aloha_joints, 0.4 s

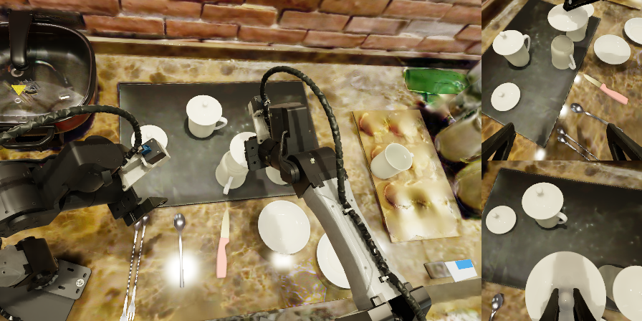R joints 34 99 91 -46 -1 -1, 375 -51 213, 48 35 -80, 58 -81 0, 16. L joints -42 53 58 -49 0 0, 203 126 249, 54 -49 -68, -67 -74 0, 92. Camera 1 14 862, 45 -7 -89, 25 -95 20
[-0.741, 0.917, 1.021, -0.854, -0.001, -0.005, 0.98, 0.593, 1.725, 1.594, -0.799, -0.018, -0.020, 0.17]

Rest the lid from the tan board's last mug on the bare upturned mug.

[-0.741, 0.905, 1.047, -0.885, -0.004, -0.003, 1.00, 0.616, 1.726, 1.424, -0.595, -0.010, -0.005, 0.00]
